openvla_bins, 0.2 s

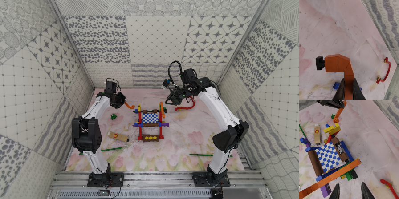R 111 6 773, -61 33 72, 43 -63 65, 34. L -187 16 929, 29 11 95, 66 -74 -11, 13. Camera 881, 0 -64 -77

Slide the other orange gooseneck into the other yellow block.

124 126 126 125 149 145 98 133 124 109 141 149 113 0
